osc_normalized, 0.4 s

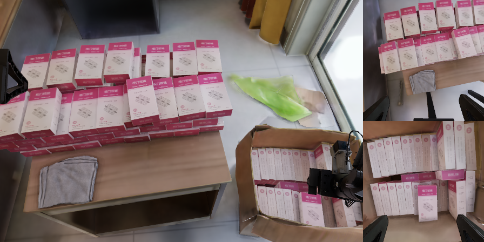R 296 -379 -119, 34 -7 -94, -13 -99 3, 91. L 274 299 325, 48 1 -88, 1 -100 -1, 92. Camera 52 -5 609, 51 6 -86, 6 -100 -3

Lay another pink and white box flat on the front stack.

[-0.052, -0.064, -0.276, 0.001, 0.003, -0.010, -1.00, 0.000, 0.000, 0.000, 0.000, 0.000, 0.000, -1.00]
